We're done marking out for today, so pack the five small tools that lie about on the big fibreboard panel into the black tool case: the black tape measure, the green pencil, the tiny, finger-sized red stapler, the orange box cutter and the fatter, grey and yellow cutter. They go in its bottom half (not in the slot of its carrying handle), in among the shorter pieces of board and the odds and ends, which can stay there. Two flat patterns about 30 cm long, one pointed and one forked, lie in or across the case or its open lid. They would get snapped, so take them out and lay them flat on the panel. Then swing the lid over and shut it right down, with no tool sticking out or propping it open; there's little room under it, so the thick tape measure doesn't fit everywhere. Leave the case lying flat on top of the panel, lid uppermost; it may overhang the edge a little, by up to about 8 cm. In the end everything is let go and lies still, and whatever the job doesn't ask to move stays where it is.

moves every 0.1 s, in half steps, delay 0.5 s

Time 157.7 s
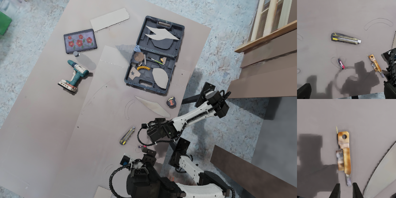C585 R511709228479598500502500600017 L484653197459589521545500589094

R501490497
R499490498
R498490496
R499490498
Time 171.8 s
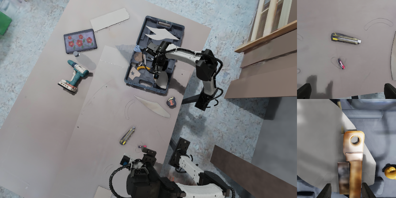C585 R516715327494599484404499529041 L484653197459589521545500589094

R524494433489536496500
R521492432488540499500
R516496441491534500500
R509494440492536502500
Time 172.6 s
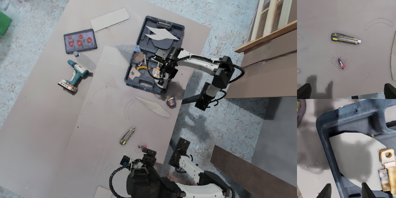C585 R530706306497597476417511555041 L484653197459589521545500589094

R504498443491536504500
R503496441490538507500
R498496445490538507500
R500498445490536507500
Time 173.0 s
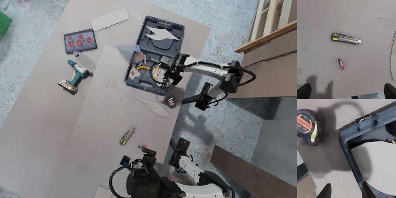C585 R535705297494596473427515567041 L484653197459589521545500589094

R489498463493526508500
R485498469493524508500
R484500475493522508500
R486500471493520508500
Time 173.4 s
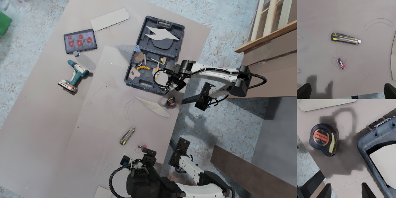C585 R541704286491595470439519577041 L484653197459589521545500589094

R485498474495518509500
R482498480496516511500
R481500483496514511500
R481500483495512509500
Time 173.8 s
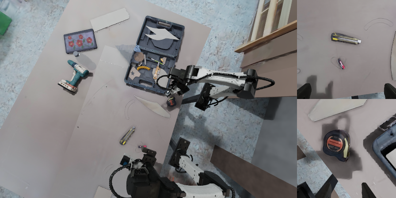C585 R544703281488594468447521582041 L484653197459589521545500589094

R481500483495512509500
R479500483497510508500
R477500489498508510500
R474500492498506510500
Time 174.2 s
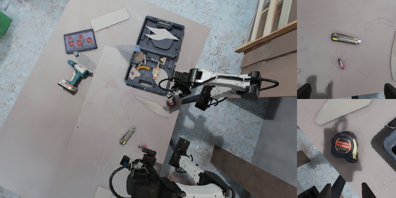C585 R547703277486593467454524585041 L484653197459589521545500589094

R474502497498504510500
R472502498500502509500
R472502498501502511500
R472500498501502511500
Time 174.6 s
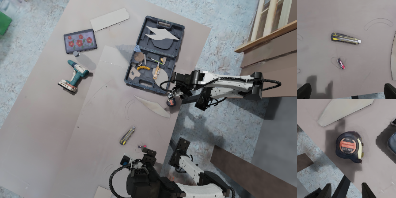C585 R548702274485593466457525587041 L484653197459589521545500589094

R476502500500502509500
R483500501499502507500
R489502501
R496502500
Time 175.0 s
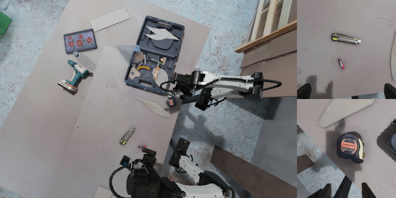C585 R547702274484593466458525587041 L484653197459589521545500589094

hold
hold
hold
hold
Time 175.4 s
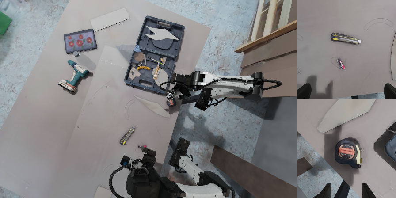C585 R544702274480592466458523588041 L484653197459589521545500589094

R496530491501498497540
R491556480501498497540
R485572474501498497526
R482552484501502502506
R473540491503504505500
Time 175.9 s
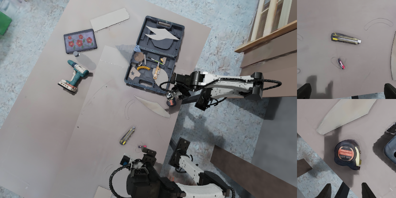C585 R544702274479592466458523588041 L484653197459589521545500589094

R472534493503504507500
R478538491
R483534493
R483528497
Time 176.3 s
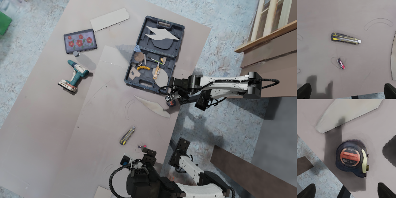C585 R545712270484592464457526587085 L484653197459589521545500589094

R484522499
R487522500
R488522499
R491522500
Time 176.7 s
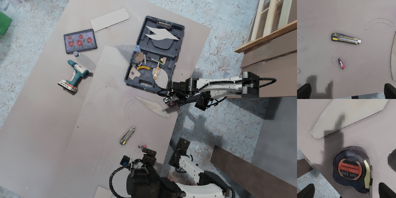C585 R543717268482591464458526587085 L484653197459589521545500589094

R492522502
R493516503
R494512505
R494508507
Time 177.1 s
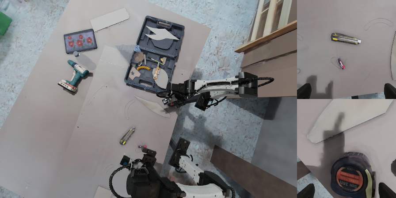C585 R541720266480591464458525587085 L484653197459589521545500589094

R496508506
R499508507
R499508507
R499508507
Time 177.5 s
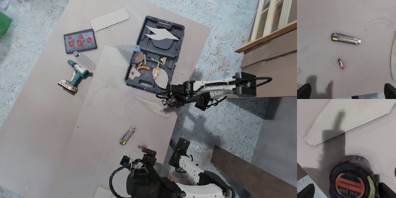C585 R541721266480591464458525587085 L484653197459589521545500589094

R499506507
R500502504
hold
hold
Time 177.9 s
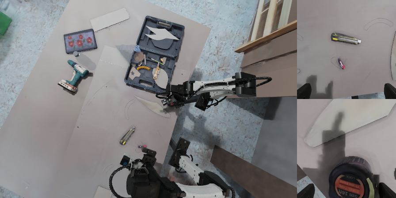C585 R540722266480591464458525587085 L484653197459589521545500589094

hold
hold
R500500500500498500460
R500498500500498500460
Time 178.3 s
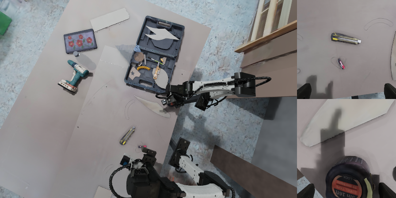C585 R540722266480592466458523588085 L484653197459589521545500589094

R500498500500498500460
R500498500498498501460
R500498500498498501460
R500498500498500501460
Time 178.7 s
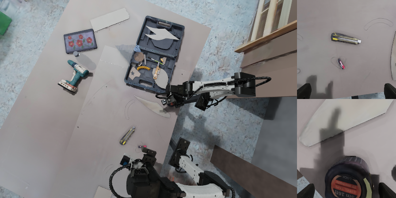C585 R540722266480592466458523588066 L484653197459589521545500589094

hold
hold
hold
hold
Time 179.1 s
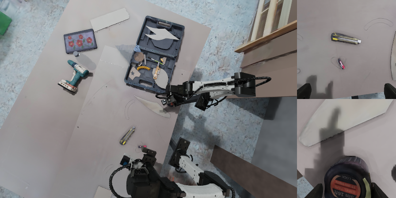C585 R540722266480592466458523588063 L484653197459589521545500589094

R501460497
R501422497
R493386503499502503490
R484364512500504504490
R474390530499512503490
R470424550498522496490
R470452558497526495490
R460472561497528493490
R450480563497530495490
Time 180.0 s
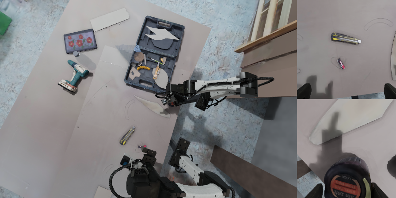C585 R538710267478592466458522588063 L484653197459589521545500589094

R441484568499534498490
R455484550500528500490
R452484552500528500490
R444484560500532500490
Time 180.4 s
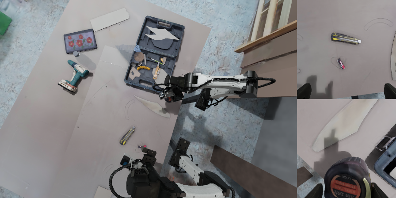C585 R532701276475592469468522592063 L484653197459589521545500589094

R431484575501538502490
R447486561501532502490
R447486561502530504490
R439484567503532505490
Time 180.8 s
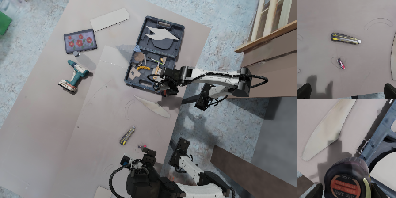C585 R525701283473592471480524595063 L484653197459589521545500589094

R425484580503536505490
R439484567504532505490
R441488566504530505490
R438490569504528505490
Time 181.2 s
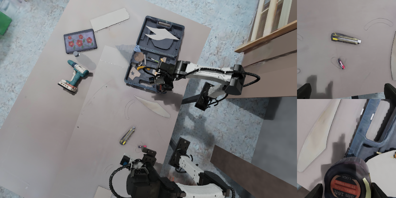C585 R518701292471592474494525597063 L484653197459589521545500589094

R430492577504528505490
R444494569504526505490
R455496559504520505490
R460498550504514505490
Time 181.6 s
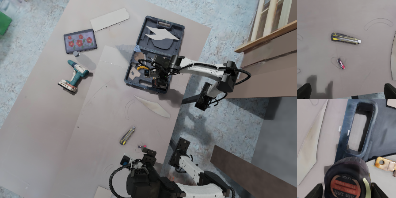C585 R510701300468592478506525597063 L484653197459589521545500589094

R457498549504510505490
R462498547504510505490
R469496541504508505490
R474494534504508503490
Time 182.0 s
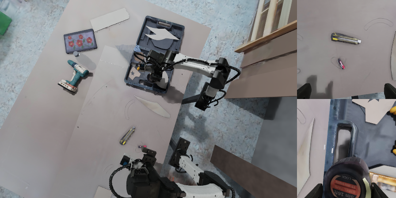C585 R503703309466592481515525596063 L484653197459589521545500589094

R475494532504506503490
R479494530504506503490
R482496528504506503490
R485496529503506501490
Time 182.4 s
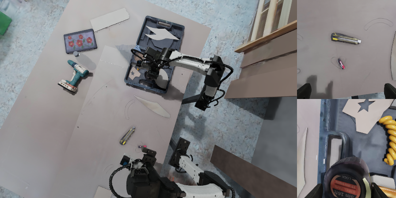C585 R498705313465592482517525595063 L484653197459589521545500589094

R486494527503506501490
R486492522
R493490517
R494490516
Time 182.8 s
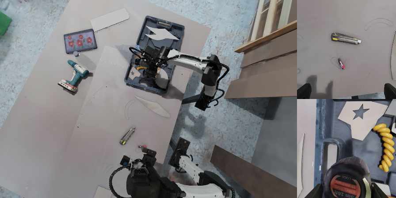C585 R495705316465592483518525595063 L484653197459589521545500589094

R494490516
R494490516
R495492513
R498498510
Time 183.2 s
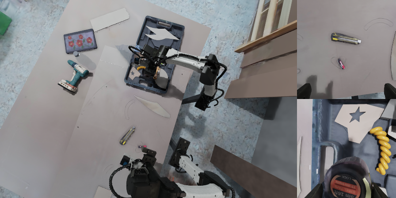C585 R494706317464592483518525595063 L484653197459589521545500589094

R500502504
hold
hold
hold
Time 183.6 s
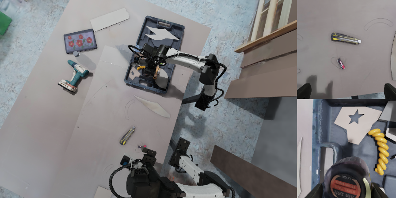C585 R493704318463592484519524595063 L484653197459589521545500589094

hold
R497508504
R494518507
R494538507501502502490
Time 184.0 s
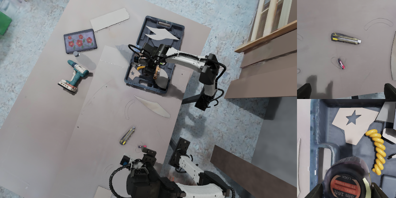C585 R494705319464592485520524595063 L484653197459589521545500589094

R493548508
R492546506
R492548506
R492542506
